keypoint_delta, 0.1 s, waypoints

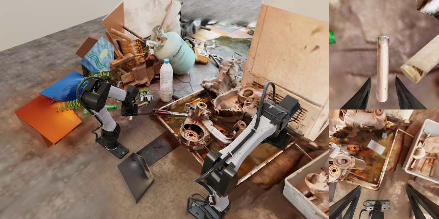R 402 662 565, 30 88 38, 79 0 -61, 92. L -212 955 1010, -1 92 40, 100 -1 6, 49. Camera 969, 0 67 74, 100 0 0

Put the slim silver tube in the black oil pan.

R500500500 L500500501458501496542499500
